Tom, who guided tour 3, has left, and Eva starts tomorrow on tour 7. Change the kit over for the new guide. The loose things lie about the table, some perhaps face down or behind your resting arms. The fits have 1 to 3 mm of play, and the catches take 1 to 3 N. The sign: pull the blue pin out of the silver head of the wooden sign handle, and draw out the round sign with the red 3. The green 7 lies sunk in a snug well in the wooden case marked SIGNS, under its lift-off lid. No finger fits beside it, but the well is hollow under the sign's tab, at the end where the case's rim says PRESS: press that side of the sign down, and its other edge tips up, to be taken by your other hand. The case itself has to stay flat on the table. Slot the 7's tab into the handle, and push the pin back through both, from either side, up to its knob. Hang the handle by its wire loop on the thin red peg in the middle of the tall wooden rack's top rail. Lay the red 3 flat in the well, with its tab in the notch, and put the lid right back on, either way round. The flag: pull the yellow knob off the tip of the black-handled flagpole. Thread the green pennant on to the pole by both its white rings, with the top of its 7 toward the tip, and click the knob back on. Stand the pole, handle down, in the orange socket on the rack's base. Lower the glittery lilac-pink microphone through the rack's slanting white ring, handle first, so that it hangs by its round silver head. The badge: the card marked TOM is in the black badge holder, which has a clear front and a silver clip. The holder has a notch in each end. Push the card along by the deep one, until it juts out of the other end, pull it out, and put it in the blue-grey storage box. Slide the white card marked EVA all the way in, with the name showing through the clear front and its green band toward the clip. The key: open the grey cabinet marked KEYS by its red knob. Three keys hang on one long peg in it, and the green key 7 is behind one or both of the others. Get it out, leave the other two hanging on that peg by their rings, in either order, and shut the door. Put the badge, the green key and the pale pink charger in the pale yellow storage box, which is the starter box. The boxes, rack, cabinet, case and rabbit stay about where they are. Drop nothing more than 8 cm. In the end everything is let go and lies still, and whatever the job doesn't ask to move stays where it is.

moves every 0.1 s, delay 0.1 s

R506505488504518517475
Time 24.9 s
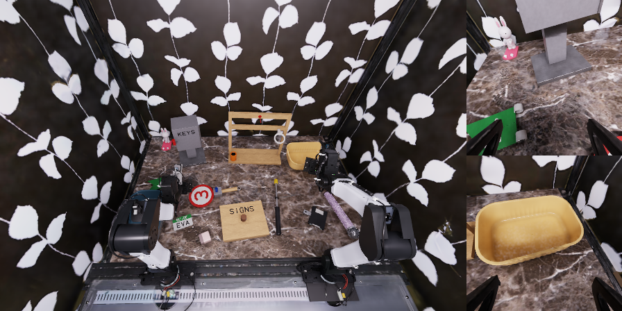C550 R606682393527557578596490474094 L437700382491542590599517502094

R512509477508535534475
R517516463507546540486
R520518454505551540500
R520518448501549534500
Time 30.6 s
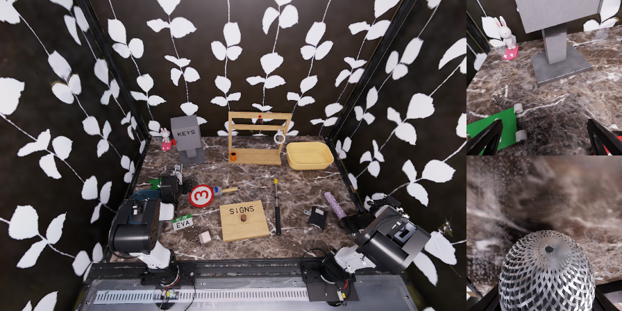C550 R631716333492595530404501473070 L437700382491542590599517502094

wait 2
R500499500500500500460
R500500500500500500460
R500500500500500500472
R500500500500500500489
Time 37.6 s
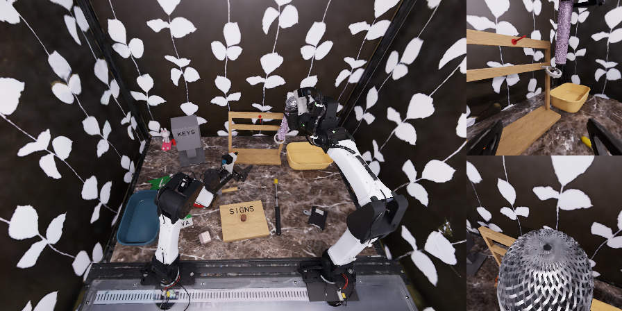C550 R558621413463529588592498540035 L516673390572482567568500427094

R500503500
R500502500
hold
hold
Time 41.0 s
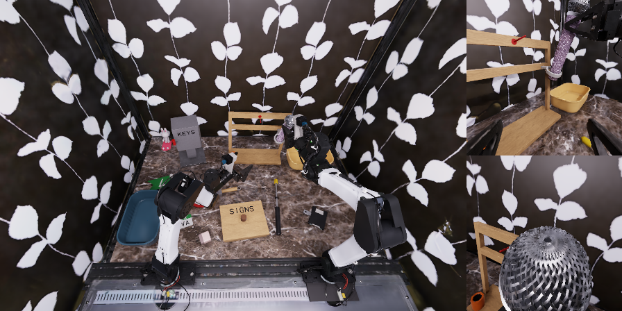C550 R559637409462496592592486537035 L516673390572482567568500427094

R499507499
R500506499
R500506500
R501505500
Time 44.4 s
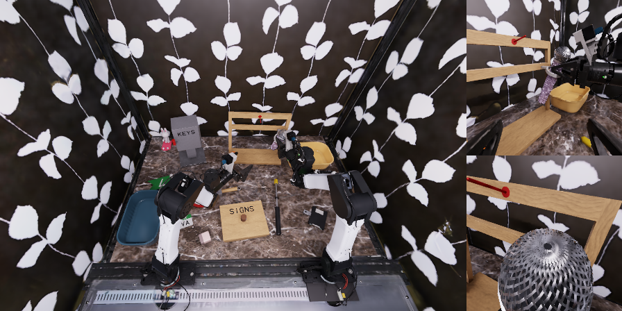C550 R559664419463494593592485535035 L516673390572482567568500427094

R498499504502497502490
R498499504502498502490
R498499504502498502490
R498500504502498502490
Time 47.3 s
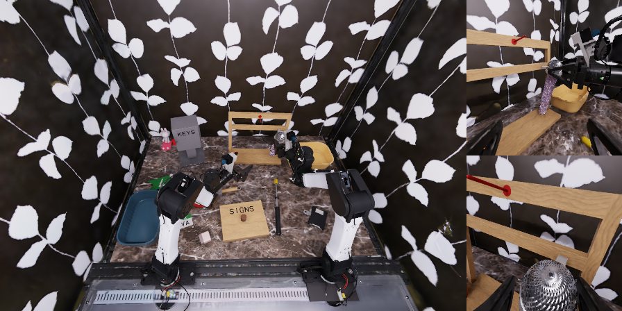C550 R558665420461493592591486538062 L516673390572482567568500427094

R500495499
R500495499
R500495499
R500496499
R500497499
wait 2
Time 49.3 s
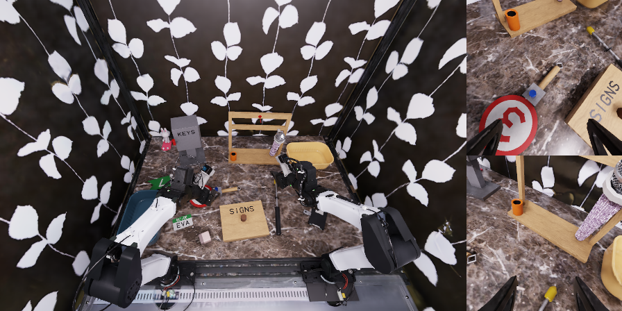C550 R549687376459559570581488558050 L472685353543576548581491441094

R484518416463491463500 L463475483497496514500
R487517421463493468500 L487489495501499506500
R486521421461495470500 L497499498501500503500
R483524421458497471500 L498500497
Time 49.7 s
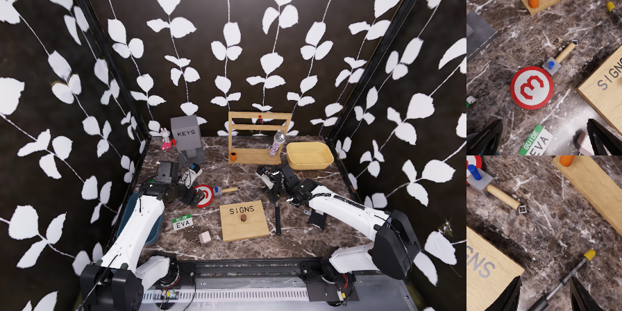C550 R536687355472586543567486573050 L462679350533582548584498445094

R482520422458500472500 L499500497
R474516432464499475500 L499500497
R465514440468497479500 L500499497
R469508462480496490500 L500499497
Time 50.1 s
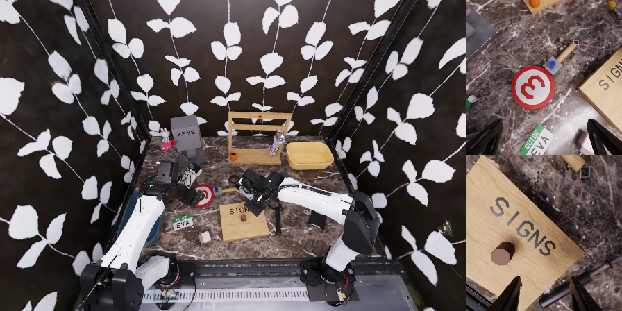C550 R521693337491599512560495580050 L462679350532582548584499445094

R478503483491496499500 L500499497
R495497492496498501500 L500499497
R502495496 L501499498
R504495496
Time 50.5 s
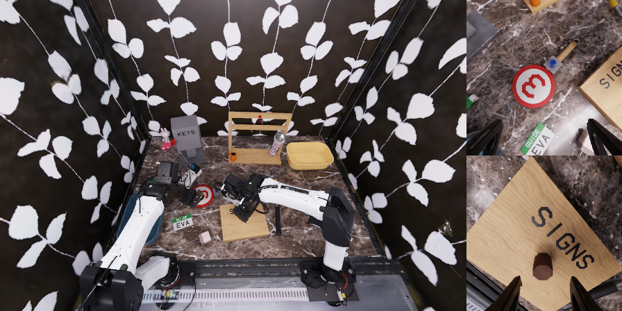C550 R514695333492599506558500582050 L462679349532582548584500445094

R504495496
R504495495
R504495495
R505495495
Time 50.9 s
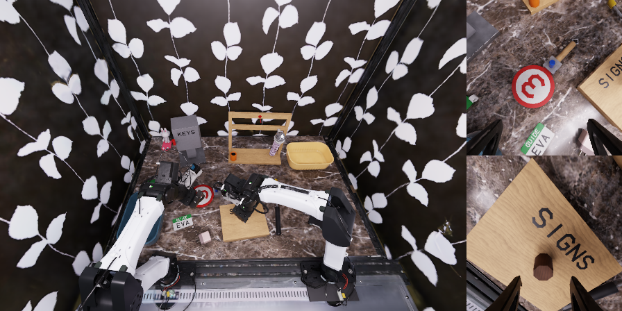C550 R514695333491599506558500582050 L462679349532582548584500445094

R505497496
R504498497
R502498499
R501498500
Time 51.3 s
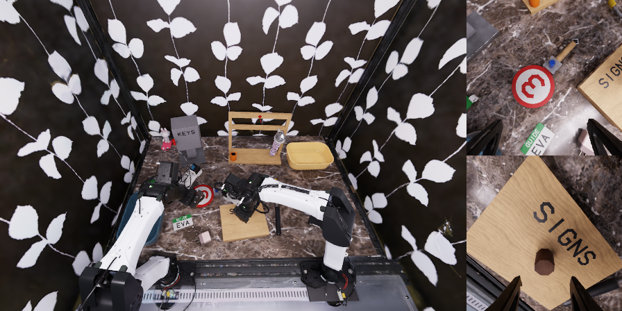C550 R515695332493600504558501582050 L462679349532582548584500445094

R500498501
hold
hold
R498511501501501501500
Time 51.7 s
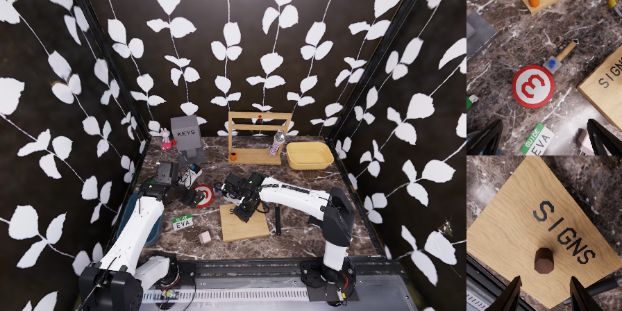C550 R515694332493600504557501582050 L462679349532582548584500445094

R496523501501502502500
R496532501501502502500
R497536501
R497526501
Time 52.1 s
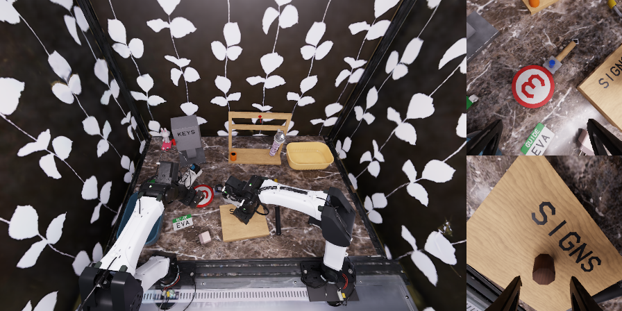C550 R515700332492600504557501582050 L462679349532582548584500445094

R497518500500502500500
R499513500
R500512499
R500512499
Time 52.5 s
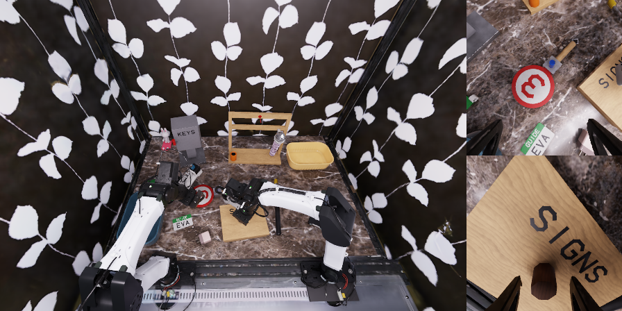C550 R514702333490599505557501582050 L462679349532582548584500445094

R500512498
R501512498
R501511498
R502508498
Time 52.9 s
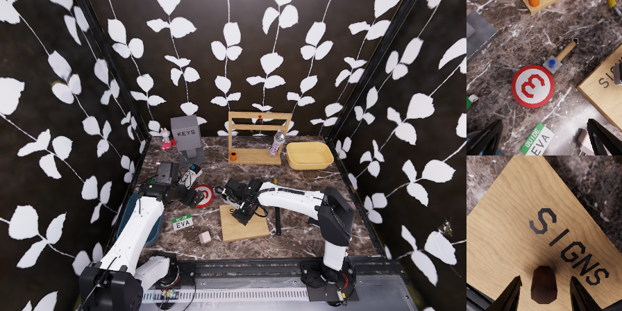C550 R514703333491599505559501581050 L462679349532582548584500445094

R502505499
R501502500
hold
hold
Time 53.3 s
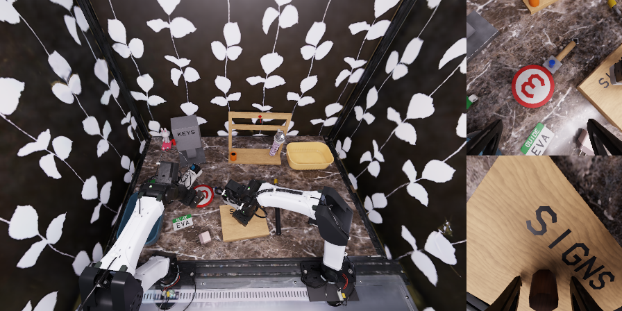C550 R514705333492600504559501581050 L462679349532582548584500445094

hold
R501500500500500500461
R501500499500500500461
R500500499500500500479
R500500499500500500488
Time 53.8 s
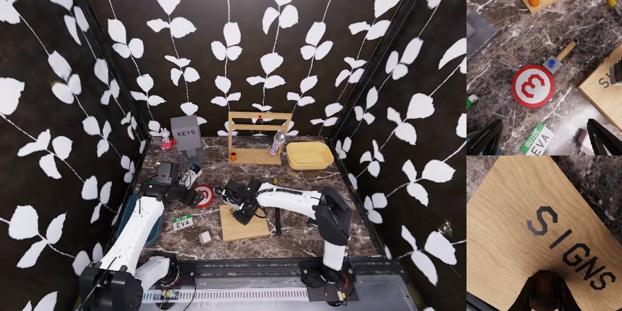C550 R514705332492600504559502581024 L462679349532582548584500445094

R501500500500500500488
R501500500500500500488
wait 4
R500494500
R500489500
R501481499
R501474500500500499490
R502460499
R503450498500500499490
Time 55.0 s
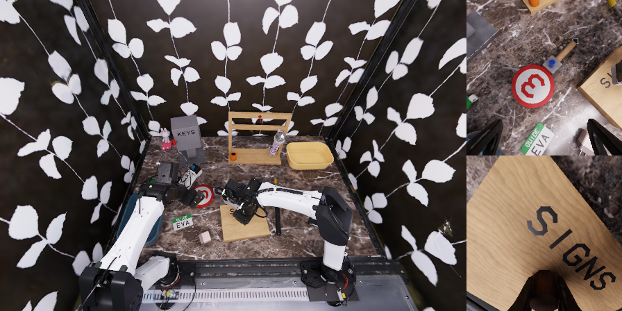C550 R515702332493600503559502581025 L462679349532582548584500445094

R502458500
R499469501502500502490
R500479501
R499483501502500502490
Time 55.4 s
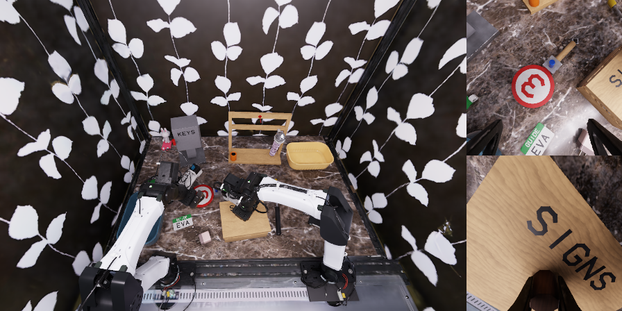C550 R515695332494600502559501581025 L462679349532582548584500445094

R498483502502500503490
R498483502503500503490
R497483503503500504490
R497483503503500504490
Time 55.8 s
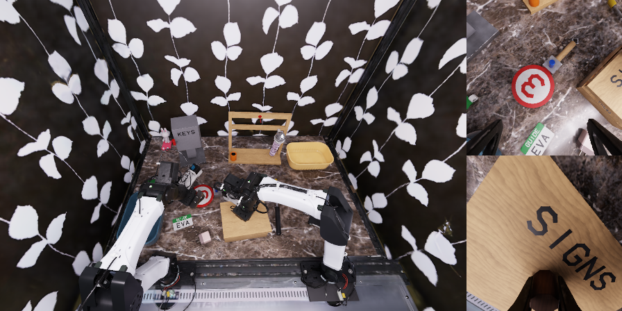C550 R515695332495600502559501581025 L462679349532582548584500445094

R496484503503500504490
R497486503503500503490
R498491502
R500498501
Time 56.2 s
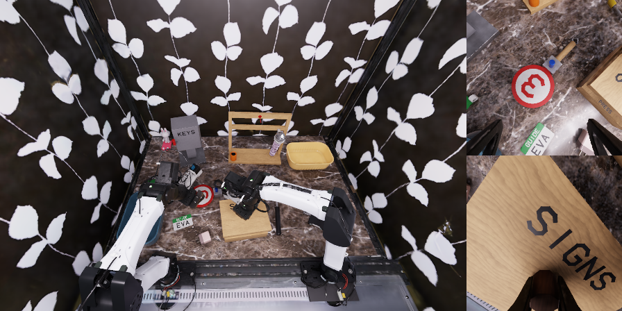C550 R514691333491600504559502581025 L462679349532582548584500445094

hold
R500502500
R500502499
R500502499
R500502499
R500502499
R500502499
R500502499
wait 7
R525498508499505500490
R550494516499510500490
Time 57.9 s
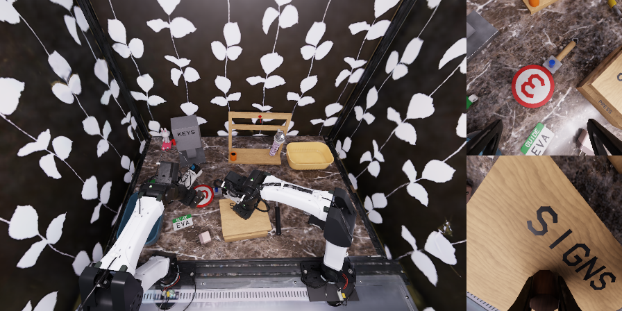C550 R515691332492600505559501580025 L462679349532582548584500445094

R570489522499514500490
R576482527501515501490
R574484524501512501490
R573491521500509500490
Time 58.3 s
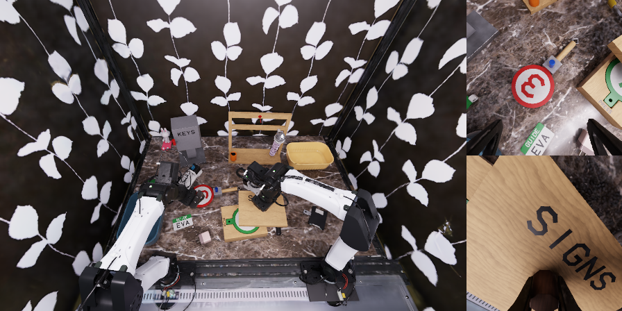C550 R539687342493600507574501567025 L462679349532582548584500445094

R574498519499507499490
R574501519499505500490
R573503519499504500490
R572504520500504500490
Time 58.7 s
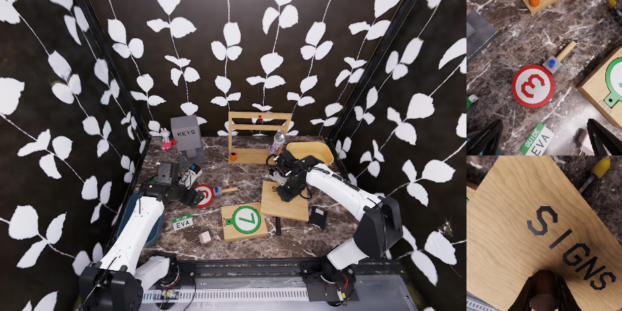C550 R565688350496600507584499554025 L462679349532582548584500445094

R570507521500505501490
R569509522500507502490
R568512524501508502490
R567517525501510502490
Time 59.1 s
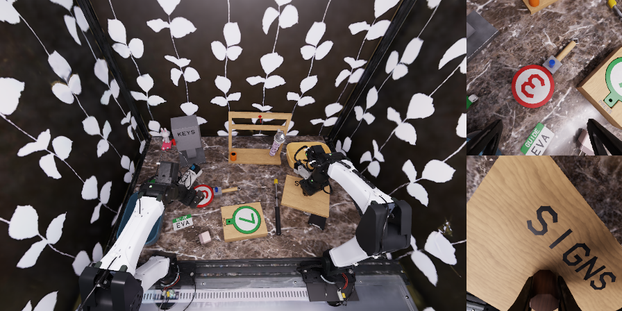C550 R590689357499600508591498541025 L462679349532582548584500445094

R566522528501510503490
R567523532503511503490
R566523536505512502490
R565523538507512501490
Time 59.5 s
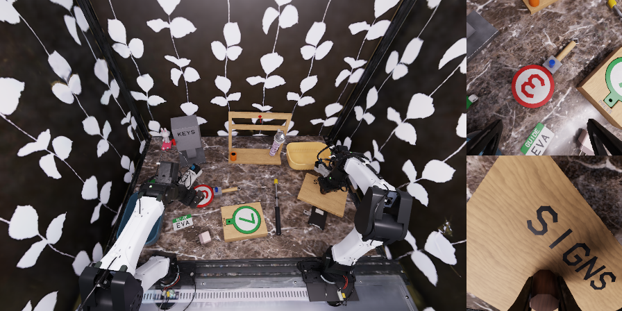C550 R613698364499600506597499524025 L462679349532582548584500445094

R547531534507508501490
R531538529508505500490
R511535516505501502490
R500530506501499503490
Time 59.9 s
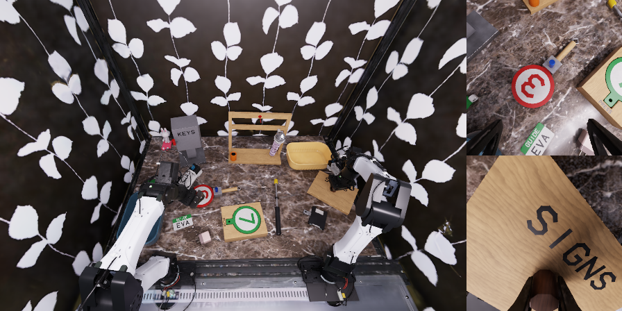C550 R626708371501599510599497514025 L462679349532582548584500445094

R497520500499499504490
R497512499499499503490
R498508499499499503490
R498507499499499503490
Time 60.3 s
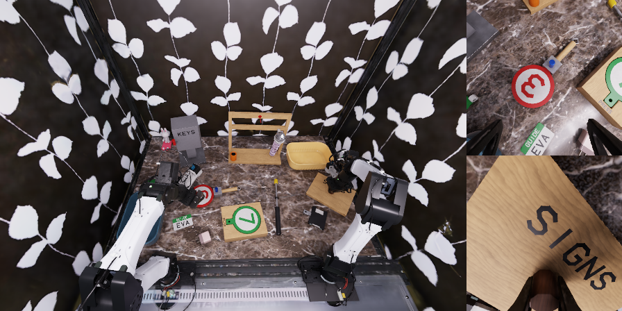C550 R626711371501600510599498514025 L462679349532582548584500445094

R498507500499499503490
R498507500499499503490
R498507500499499503490
R498507500499499503490
R498506500499499503490
R498503500
hold
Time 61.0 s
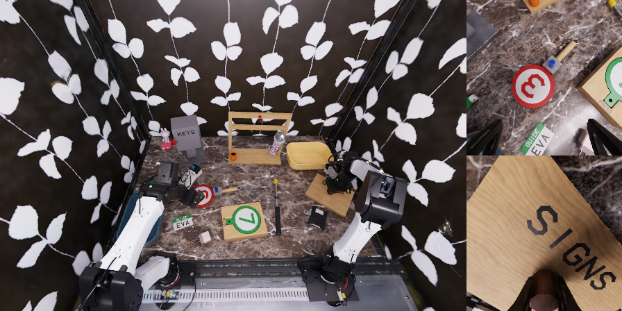C550 R625713371498600508599500515025 L462679349532582548583500445094

hold
hold
hold
R501500500500500500526
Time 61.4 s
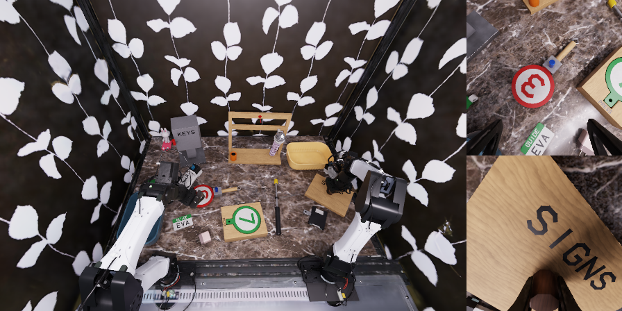C550 R624713371498600508599501515025 L462679349532582548584500445094

R501499500500500500526
R501499501500500500518
hold
hold
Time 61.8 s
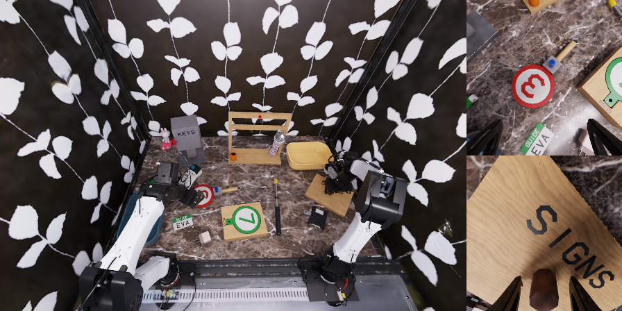C550 R625713371498600509599501515049 L462679349532582548584500445094

hold
hold
hold
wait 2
R500490499 L523511490500512501460
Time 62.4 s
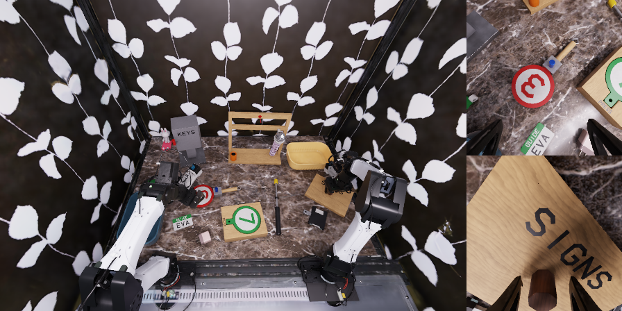C550 R625713371498600509599501515049 L462679349532582548583500445094

R500479499 L546521480499525501460
R496470496499500501500 L564529474500534502460
R493464492499500502500 L568528476502537501460
R471461482499499511500 L570525480505538500460
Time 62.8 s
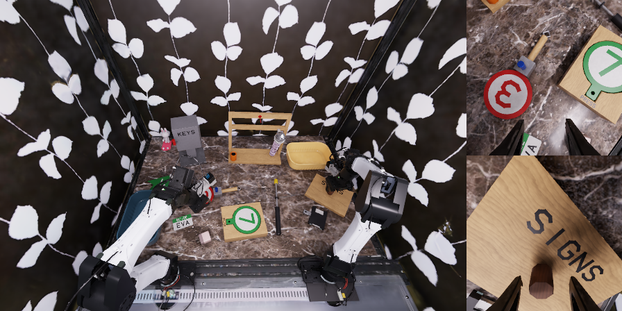C550 R625708372497600507599502515049 L479688342542584533563499422026

R451457475501499520500 L573523482506538499474
R426453472504499532500 L573524479505539499491
R409453472506499541500 L571526475504539499500
R401460470505499544486 L546516482501526499500
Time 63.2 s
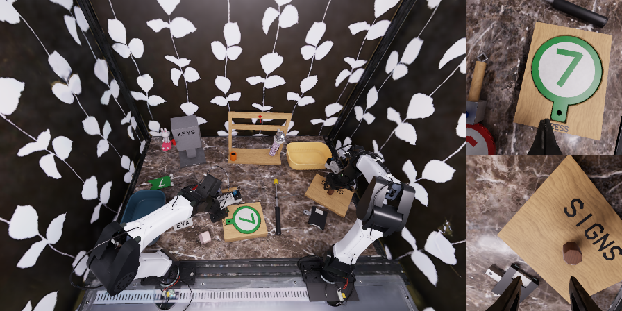C550 R611695366475596511596523517049 L502699333550586513525500403000

R403466470503499544486 L523503492500513498500
R408472471500499542492 L509490502501504496500
R413475472498499541500 L506488505502501496500
R415479468492500540500 L505489504501501497500
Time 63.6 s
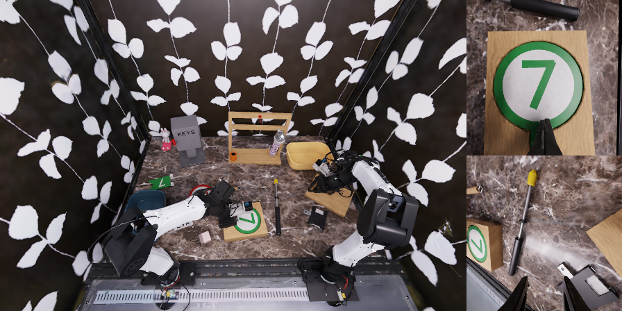C550 R584688357439579509579558520036 L507703330550586506514499401000

R417482465488500539500 L504490504501500497500
R420490470486501537500 L504490504501500497500
R424496477487501535500 L504490504501500497500
R431504489493500529500 L503491504
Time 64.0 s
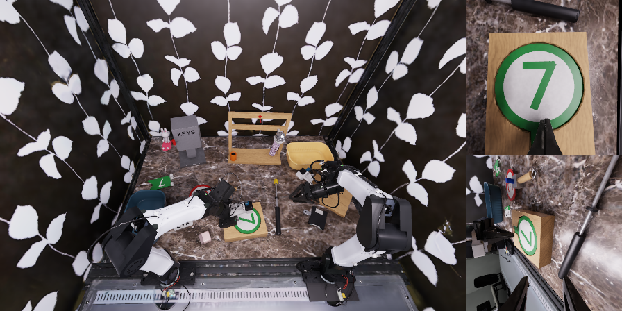C550 R559689345416555496554583509036 L507702330551586506514499401000

R438507500500499523500 L502493502
R450507504504500514500 L500496500
R460508505504501508500 L500498499
R468508498502500504500
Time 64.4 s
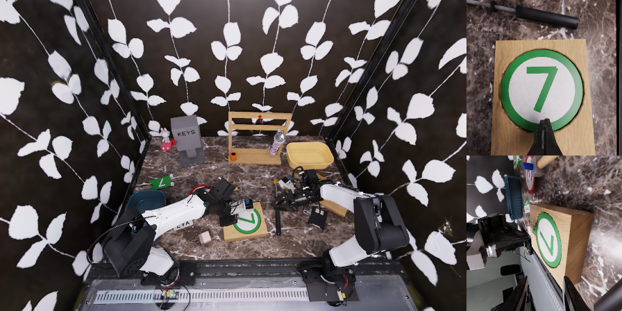C550 R543695341410542491542591506036 L508700331553585507514500401000

R472508491501499503500
R483507487500498501500
R493506485499497500500
R499502491
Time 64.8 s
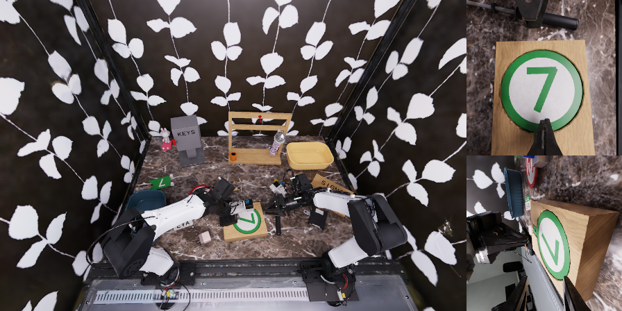C550 R536697337409541488540591505036 L508700331553585507514500401000

R500501493
R500501494
R499501494
R499501494
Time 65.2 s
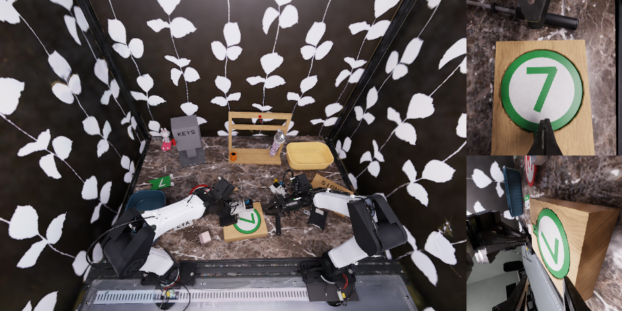C550 R536698337410541487540591505036 L508700331553585507514500401000

R499501495
R499501495
R499499497
R500498499
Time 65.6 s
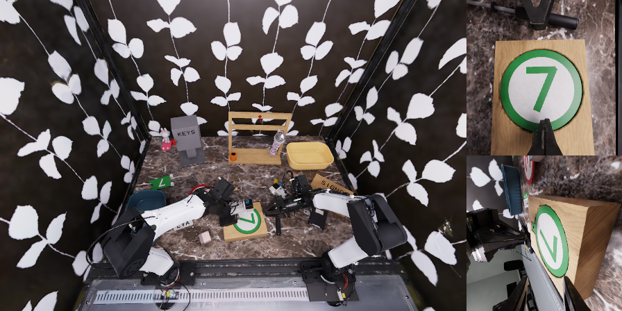C550 R536698335410541486541591504036 L508700331553585507514499401000

R500498501
hold
hold
hold
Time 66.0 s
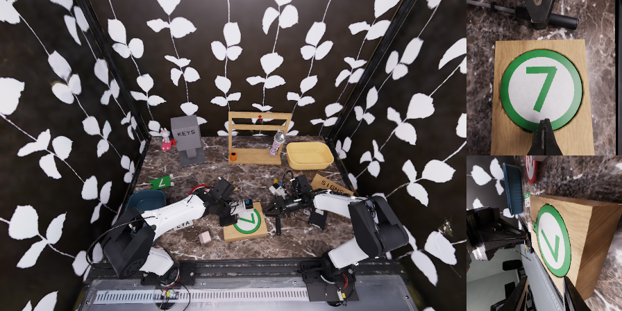C550 R536698335410541487540591506036 L508700331553585507514499401000

hold
L500509503
L500518504501498499500
L500522504
L498526503
L499524502
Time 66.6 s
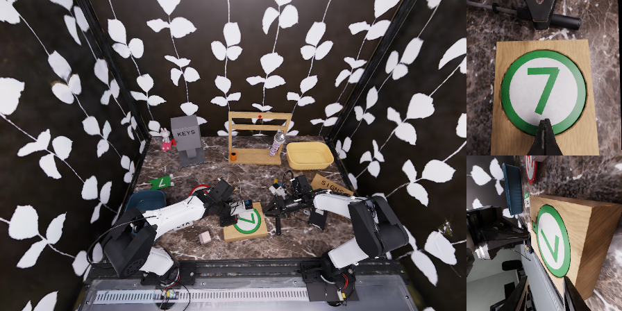C550 R536698335410541487540591506036 L508703331554584508514501401000

L500521503
L499520501
L498521500
L496519499
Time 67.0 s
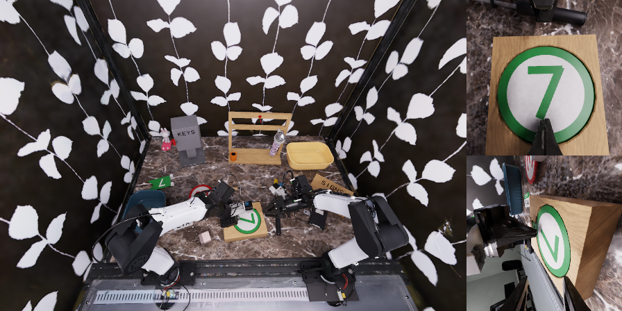C550 R536698335410541487540591506036 L509706332554584509514501401000

L496516498498499502500
L496513498498499502500
L496513498498499502500
L496513497498499502500
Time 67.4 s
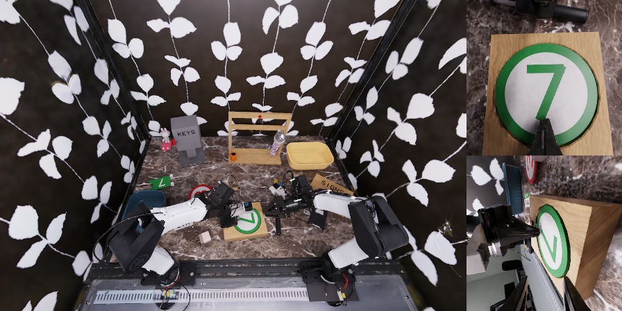C550 R536698335410541487540591506036 L509707332554583509514502401000

L496513497498499502500
L496512497497499503500
L496508498498499502500
L497505499
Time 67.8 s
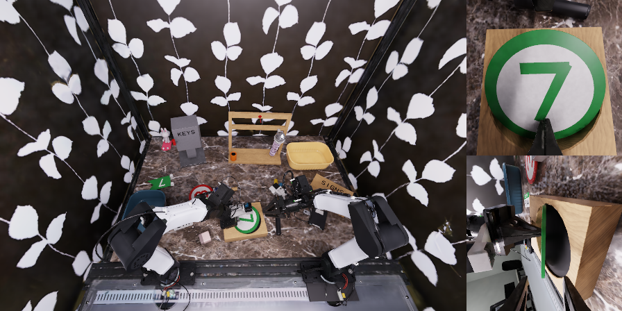C550 R536698335410541487540591506036 L509709332554584509515501401000

L497506499
L497505499
R494502500 L497505499
R489504499 L497505499
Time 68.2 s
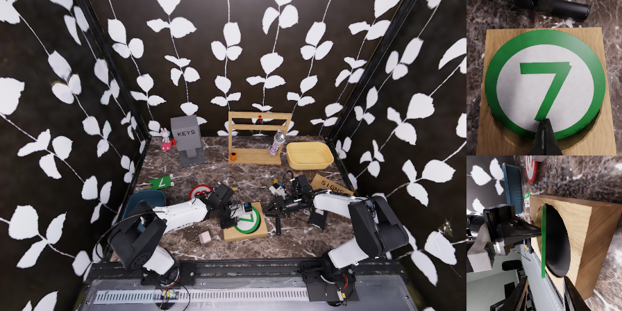C550 R536698335410541487540591507036 L509709332554584509515501401000

R485505500500499500500 L497505499
R485504503 L497505499
R486504506501501501500 L497505499
R487505507 L497505499
